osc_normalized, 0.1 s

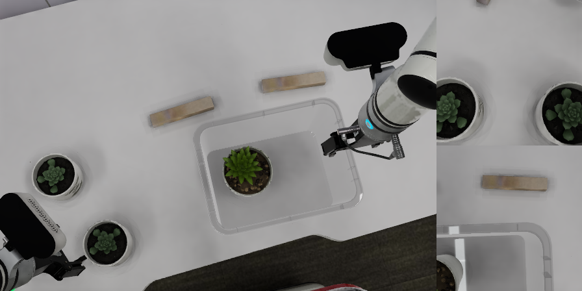R 293 -223 183, 1 0 -100, -2 -100 0, 64. L 256 258 92, 19 -25 -95, -87 -49 -4, 64. Camera 152 25 986, 23 -6 -97, -23 -97 0

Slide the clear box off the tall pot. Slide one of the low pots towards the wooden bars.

[0.000, 0.000, 0.000, 0.000, 0.000, 0.000, -1.00, -0.046, -0.007, -0.004, -0.009, 0.014, -0.005, -1.00]
